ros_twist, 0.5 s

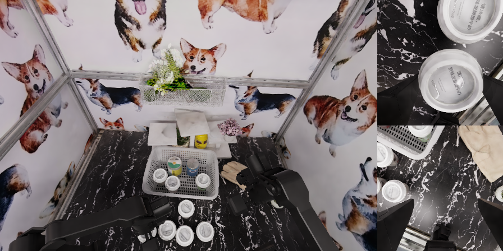R 171 -236 241, 23 10 -97, 41 -91 0, 82. L 91 134 96, 1 0 -100, -89 -47 -1, 69. Camera -91 -11 893, 69 -1 -72, 1 -100 3

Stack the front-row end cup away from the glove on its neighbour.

right_twist: {linear: {x: 0.000, y: 0.000, z: 0.000}, angular: {x: 0.00, y: 0.00, z: 0.00}}
right_gripper: {position: 0.082}
left_twist: {linear: {x: 0.001, y: -0.002, z: 0.056}, angular: {x: 0.00, y: 0.00, z: 0.00}}
left_gripper: {position: 0.065}
